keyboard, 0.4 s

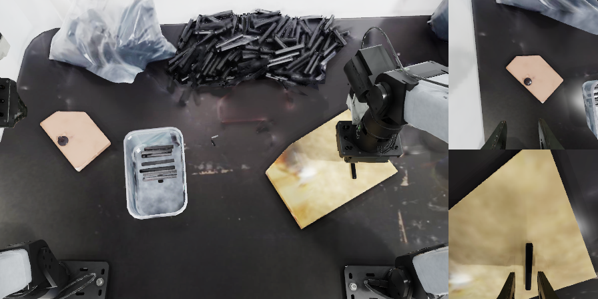R 234 667 258, 1 100 0, 100 -1 0, 25. L -356 529 288, 1 95 32, 100 0 -3, 34. Camera 706, -2 92 38, 100 2 0

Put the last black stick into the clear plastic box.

R> d1 f4
